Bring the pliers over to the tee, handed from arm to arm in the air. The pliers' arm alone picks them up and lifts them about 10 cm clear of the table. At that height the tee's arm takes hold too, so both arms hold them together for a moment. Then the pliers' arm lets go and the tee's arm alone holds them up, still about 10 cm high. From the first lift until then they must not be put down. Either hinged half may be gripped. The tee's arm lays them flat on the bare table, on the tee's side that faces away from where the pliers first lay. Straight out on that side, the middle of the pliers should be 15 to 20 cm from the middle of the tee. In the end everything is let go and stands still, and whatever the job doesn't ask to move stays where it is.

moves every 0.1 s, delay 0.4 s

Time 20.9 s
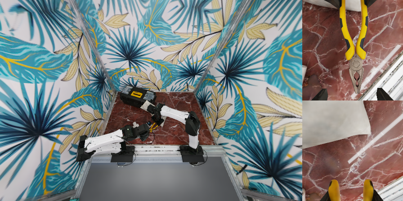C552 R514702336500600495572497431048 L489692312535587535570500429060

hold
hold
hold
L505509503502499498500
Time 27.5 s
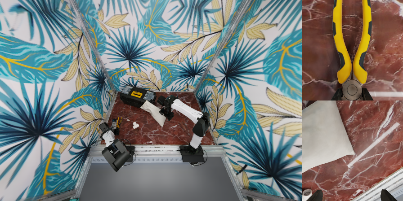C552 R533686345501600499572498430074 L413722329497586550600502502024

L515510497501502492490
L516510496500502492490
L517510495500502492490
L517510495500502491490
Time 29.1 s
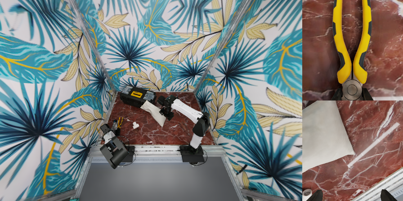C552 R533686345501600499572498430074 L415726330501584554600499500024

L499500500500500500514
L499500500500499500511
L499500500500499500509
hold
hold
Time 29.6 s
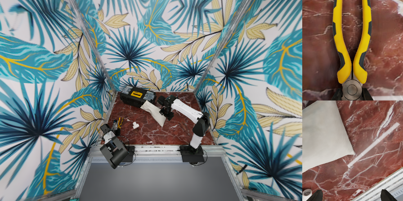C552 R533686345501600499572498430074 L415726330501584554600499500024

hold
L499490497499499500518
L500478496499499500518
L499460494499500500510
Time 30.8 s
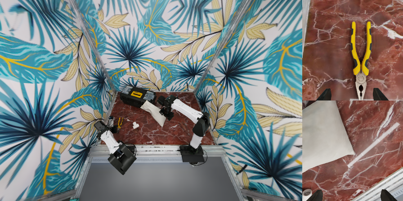C552 R533686345501600499572498430074 L411705330496582557600503503051

L503497499
L501497500
L501498500
hold
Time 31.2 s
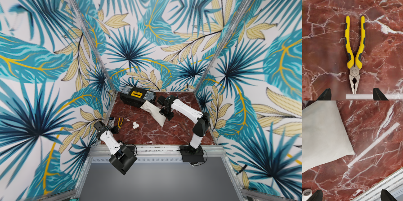C552 R533686345501600499572498430074 L414705327500584554600499502051

hold
hold
hold
hold
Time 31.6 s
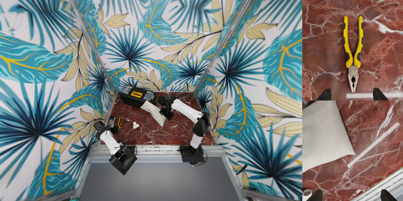C552 R533686345501600499572498430074 L414705327501584554600499500051

hold
hold
hold
hold
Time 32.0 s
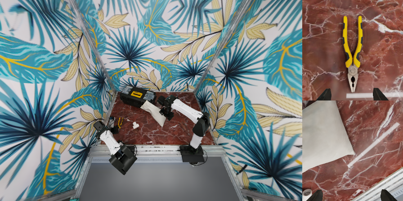C552 R533686345501600499572498430074 L415705327501584554600499500051

hold
hold
hold
hold
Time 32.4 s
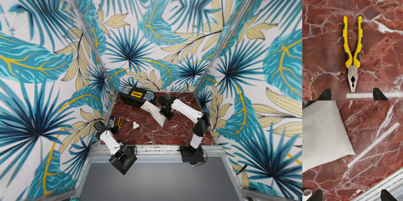C552 R533686345501600499572498430074 L415704327501584554600499500051

hold
hold
hold
hold
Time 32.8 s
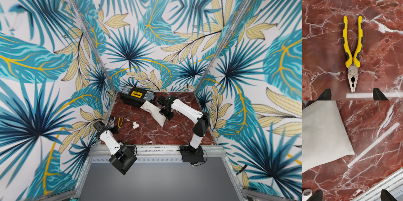C552 R533686345501600499572498430074 L414704327501584554600499500051

done
